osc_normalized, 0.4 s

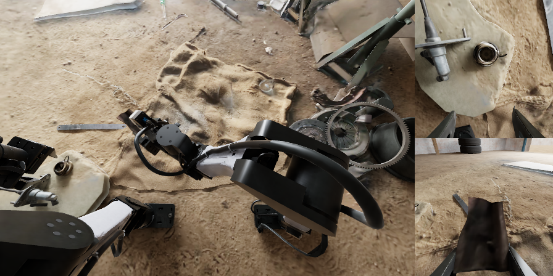R 263 238 147, 52 83 -19, 85 -53 0, 51. L 124 463 184, 6 23 -97, 96 -29 -1, 60. Camera 48 21 589, 38 1 -93, 1 -100 0

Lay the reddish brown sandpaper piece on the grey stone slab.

[0.000, 0.000, 0.000, 0.000, 0.000, 0.000, 0.12, 0.552, -0.462, 0.154, -0.014, -0.013, -0.240, -0.58]
